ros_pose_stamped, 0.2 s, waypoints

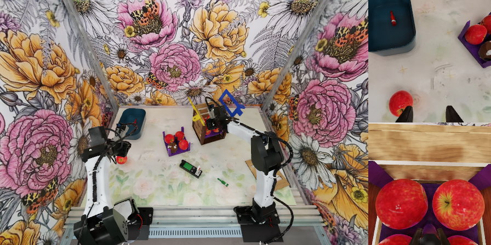R 513 -114 101, 65 23 -73, 33 -94 0, 16. L 278 346 203, 64 -18 -75, -26 -97 1, 36. Camera -138 63 879, 64 -1 -77, 0 -100 1
right_pose: {position: {x: 0.5133, y: -0.1139, z: 0.1008}, orientation: {x: -0.917, y: -0.153, z: -0.363, w: 0.063}}
right_gripper: {position: 0.0160}
left_pose: {position: {x: 0.2778, y: 0.3456, z: 0.2027}, orientation: {x: 0.926, y: -0.119, z: 0.354, w: 0.049}}
left_gripper: {position: 0.0359}

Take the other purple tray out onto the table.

right_pose: {position: {x: 0.5151, y: -0.1129, z: 0.1245}, orientation: {x: -0.913, y: -0.150, z: -0.374, w: 0.061}}
right_gripper: {position: 0.0100}
left_pose: {position: {x: 0.2777, y: 0.3456, z: 0.2027}, orientation: {x: 0.926, y: -0.119, z: 0.354, w: 0.050}}
left_gripper: {position: 0.0363}
